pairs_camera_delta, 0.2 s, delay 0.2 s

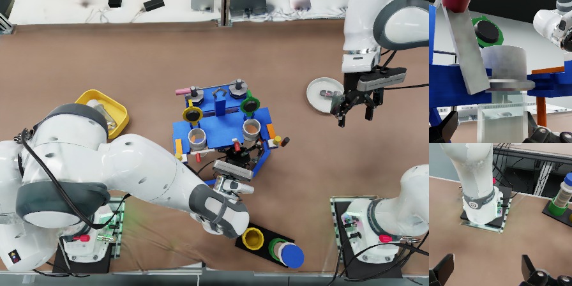R 433 -61 700, 19 88 44, -97 24 -6, 84. L 111 -46 770, 31 -95 8, 95 30 -13, 82. Camera 934, -2 -33 -94

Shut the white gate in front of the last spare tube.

R: position x=+0 y=+0 z=+0 grip=+1 | L: position x=+6 y=+14 z=-1 rotation rx=-0.1 ry=-0.3 rz=+0.8 grip=+1
